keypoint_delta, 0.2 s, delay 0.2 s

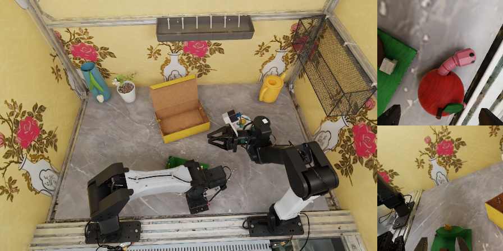R 73 721 412, -100 1 -4, -3 39 92, 27. L 10 854 223, 1 100 1, 27 0 -96, 77. Camera 919, -1 84 55, 100 2 0

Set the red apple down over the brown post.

R500500500500498496500502504 L502532499498500495492500502
